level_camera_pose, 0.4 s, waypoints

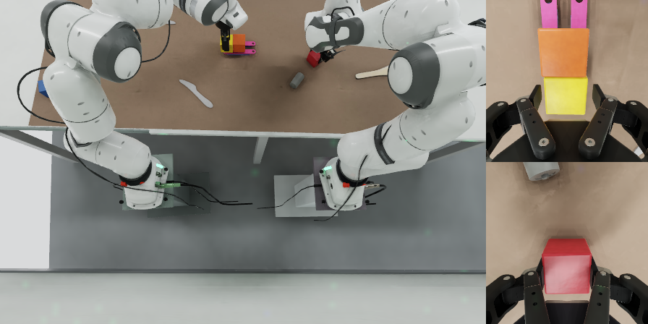R 310 994 672, 0 100 -1, -61 1 79, 51. L -58 975 723, 0 100 0, -1 0 -100, 70. Camera 1028, 1 97 22, 100 -1 0
R578748418500600499439501579051 L486744431500600500499500400070

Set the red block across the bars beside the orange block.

R576742418500600499442501582011 L485735430500600500499500400070
